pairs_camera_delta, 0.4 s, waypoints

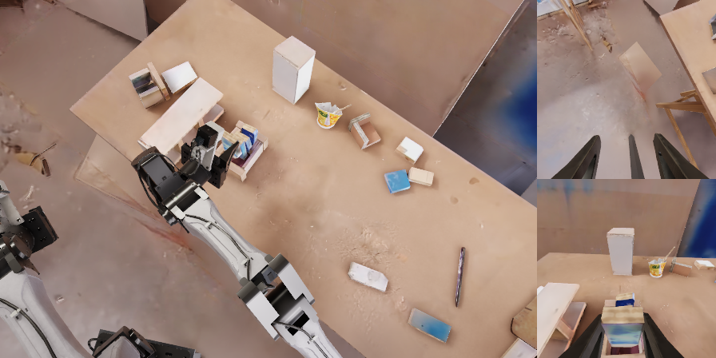R -89 -79 999, 56 -65 50, 81 54 -20, 39. L -452 90 881, -27 -17 95, 88 -45 17, 57. Camera 1060, 0 -36 -93

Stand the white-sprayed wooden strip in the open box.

R: position x=-1 y=-1 z=+10 rotation rx=-1.0 ry=-0.8 rz=-1.3 grip=-11 | L: position x=+0 y=+0 z=+0 grip=+1
